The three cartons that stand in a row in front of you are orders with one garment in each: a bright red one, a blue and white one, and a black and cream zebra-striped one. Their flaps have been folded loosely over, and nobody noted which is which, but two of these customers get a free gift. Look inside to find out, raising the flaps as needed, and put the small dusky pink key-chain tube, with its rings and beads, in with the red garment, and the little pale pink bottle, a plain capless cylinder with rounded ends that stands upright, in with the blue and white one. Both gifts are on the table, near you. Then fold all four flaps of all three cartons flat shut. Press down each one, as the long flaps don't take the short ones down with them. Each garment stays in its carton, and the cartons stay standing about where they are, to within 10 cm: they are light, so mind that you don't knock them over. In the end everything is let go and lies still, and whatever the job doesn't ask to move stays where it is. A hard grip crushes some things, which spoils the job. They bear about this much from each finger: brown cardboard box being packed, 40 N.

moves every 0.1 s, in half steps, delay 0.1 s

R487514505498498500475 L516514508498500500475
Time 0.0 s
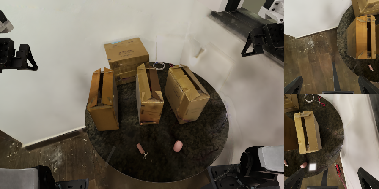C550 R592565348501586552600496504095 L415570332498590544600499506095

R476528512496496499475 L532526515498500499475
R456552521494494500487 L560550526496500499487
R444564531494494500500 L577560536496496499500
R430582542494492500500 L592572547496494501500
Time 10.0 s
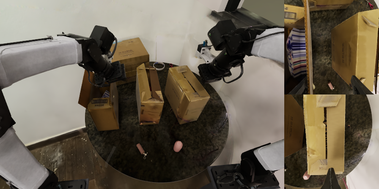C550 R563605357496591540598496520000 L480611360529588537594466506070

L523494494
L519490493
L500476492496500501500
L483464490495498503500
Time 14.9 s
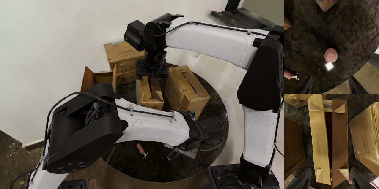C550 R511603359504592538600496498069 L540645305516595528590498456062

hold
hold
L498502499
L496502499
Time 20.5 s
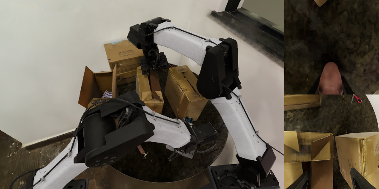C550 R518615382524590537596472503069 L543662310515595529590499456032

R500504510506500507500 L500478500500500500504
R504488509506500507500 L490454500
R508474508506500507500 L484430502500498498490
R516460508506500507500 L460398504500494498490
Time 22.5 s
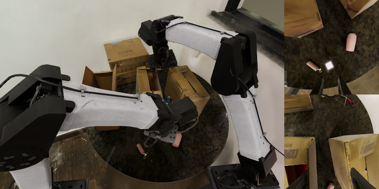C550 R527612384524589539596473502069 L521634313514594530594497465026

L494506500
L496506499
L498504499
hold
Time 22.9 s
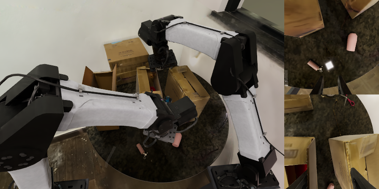C550 R527612384524589539596474502069 L521635313514595529594497466026

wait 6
R504500499 L511516503504502499536
R506498499 L524530506510504498536
R512494499499498502500 L544554512519506493519
R518490498 L565576519527508491500
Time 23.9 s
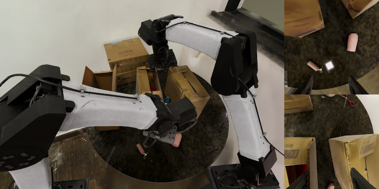C550 R527612384523589539596474502069 L521636313514594531594497466061

R524486498 L583592520534512487500
R529482499 L599594527541514484500
R529474501 L601588533543514481500
R529472499503498505500 L600582537542512479500
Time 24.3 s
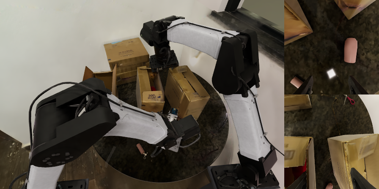C550 R529613384524590538596473503069 L529653315517590541592501461061

R525466500503498505500 L586566538536510479500
R518460500 L580552538530508480500
R499448496503498512500 L559542531521506484500
R481434490503500520500 L541538525514504490500
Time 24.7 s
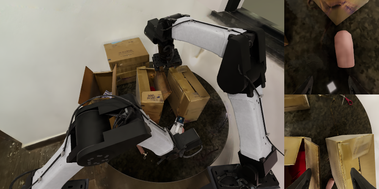C550 R531611385522590538597474503069 L538666319524582552590501456061

R454426483501500537500 L534518520510502491500
R434428473500500551500 L532510515508502492500
R412440462498500558500 L521510511507502496500
R393448461499500562500 L515510509505502497500
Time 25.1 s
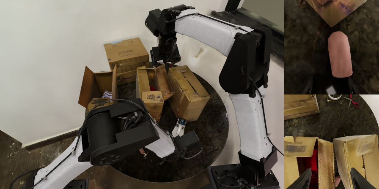C550 R526604384509592538599489503069 L542670321527580554589500455061

R386472458498500565500 L512510507
R387496460498500565500 L512510505
R415506472498502558500 L510510506
R433502488501502555500 L510510506
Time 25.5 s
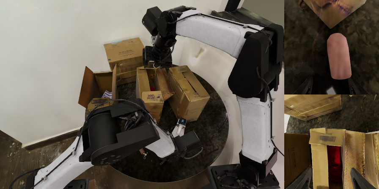C550 R513605377485593535599515502069 L542670321528579555589500455061

R453482501507502544500 L507510504
R465468507510500533500 L504510501
R473458509510500522500 L500510498
R483462506508500516500 L497510495
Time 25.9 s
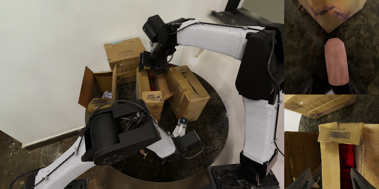C550 R507608376472590534596529500069 L544669323529577557589500455061

R490468500505500513500 L494510493
R492470500507500511500 L494510493
R494474500504500509500 L494510493
R498486499 L495508495
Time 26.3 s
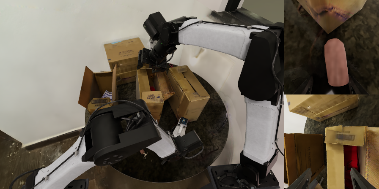C550 R506605376468587536594534501069 L544669323529577557589500455061

L495508495
R502506500 L495508495
R502506500 L495508495
R502506501 L495508495
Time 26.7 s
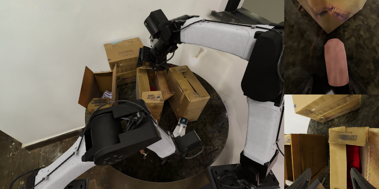C550 R505603376466586537593536501069 L544669323529577557589500455061

R502504501 L495508495
R502506501 L495508495
R502504500 L495508495
R502504500 L495508495
R502504501 L495508495
R502504500 L495508495
R502504500 L495508495
R502504500 L495508495
R502504500 L495508495
R502504500 L495508495
R502504500 L495508495
L495508495
L495508495
R498518500 L498504500500498502500
R498530500 L499500504502496501500
R494554500 L505496513506492499500
R490570502501500504500 L509492520510490498500
R483568506503500505500 L516490529514486497500
R475558508506498507500 L517490535517484494500
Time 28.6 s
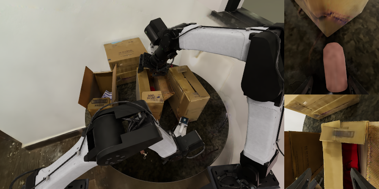C550 R506612374468588535594534500069 L546669325529575559590500456061

R464536511508498506500 L516492531515484494500
R459524508506498507500 L511496528515486494500
R460510506505498505500 L505498521511488495500
R459500502 L501502514508490498500
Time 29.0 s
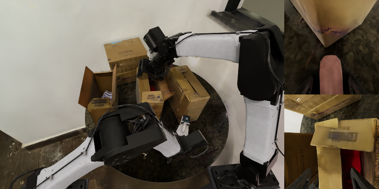C550 R505618375467587536594535500069 L549669329527570566592501461061

R461484501 L498502509504494499500
R466472504505500503500 L497502505
R471470501 L494502501
R477476498 L494502501
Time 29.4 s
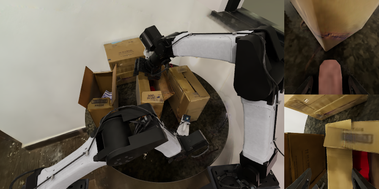C550 R501615376465586537593537501069 L550669330527569568593501463061

R472482495501498496500 L494502501
R466484494500498492500 L494502501
R461488491500498490500 L494502501
R460490489500498490500 L494502501
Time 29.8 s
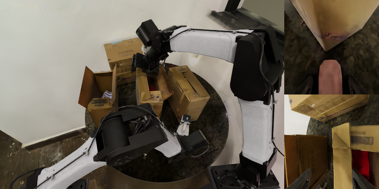C550 R498610377466586538593536501069 L550669330527569568593501463061

R464496486500498490500 L494502501
R466498488500500490500 L496502501
R470502489500500490500 L496502501
R473506490500502490500 L496502501
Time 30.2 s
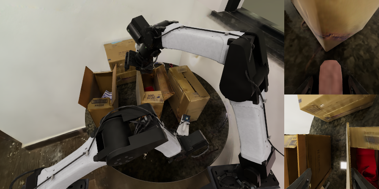C550 R492608376468587538594533502069 L550669330526568568593500464061

R473506490500500490500 L496502499
R473508492500500490500 L496502499
R479500491500500490500 L496502499
R487494491500500490500 L496502499
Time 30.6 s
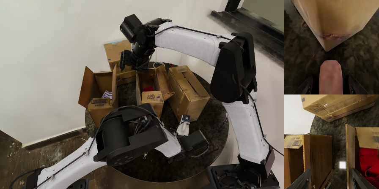C550 R488607376471588538595531502070 L550669330526568568593500464061

R505480480500500490500 L496502499
R519468470500500490500
R529470460499500488500
R530458453502500491500
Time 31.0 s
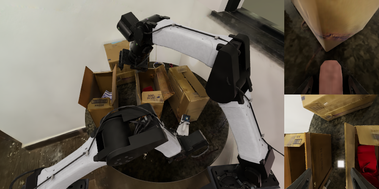C550 R488605374475590536596527502070 L550669330526568568593500464061

R519454462505500495500
R510458475506500499500
R503472487506500500500
R502482491
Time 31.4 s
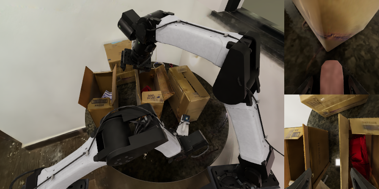C550 R491602370477590536597524502070 L549669330526568569593500464061

R502482491
R499478494506500500500
R498478492
R499484494
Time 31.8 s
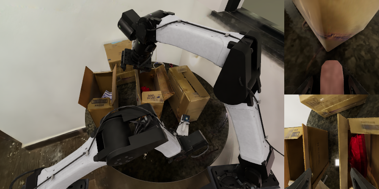C550 R492601369478590537597524502070 L549669331526568569593500464061

R501494496
R502502500
R500506502
R499504502
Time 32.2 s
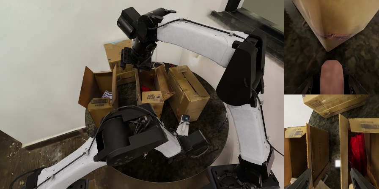C550 R492599369477590538597524502070 L549669331526568569593500464061

R499504502
R499504502
R499504502
R499504502
R499504502
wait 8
R508502500499500496475 L502502500500500500464
R518502500500500492475 L502502500500500500464
R536504497498500484486 L505504497498502499481
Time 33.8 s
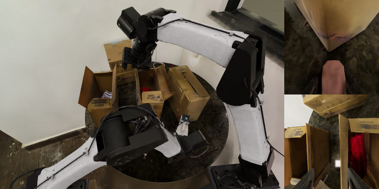C550 R492599369477590538597524502052 L548669331525568569594502465038

R552504493499500478500 L507504496498502499494
R570502493499498471500 L507504496498502499494
R587500495500498467500 L507504496498502499494
R593496493500498467500 L507496496498502499504
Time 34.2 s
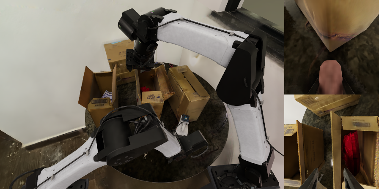C550 R496601368485592537599515502046 L548669331524568570594502466031

R592492489500498467500 L507486496
R580482488501498473500 L501464496
R567476487503498479500 L499440494495500497500
R551476489502498485500 L479404491493498498500
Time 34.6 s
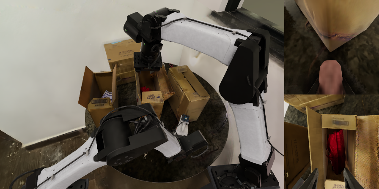C550 R506602368498593537600502502046 L548669331524568569594502465031

R539478490501498489500 L469370491491496496500
R529480493500498494500 L453336493492490492500
R525480494 L448310499494486485500
R523480494 L429314495492484485500
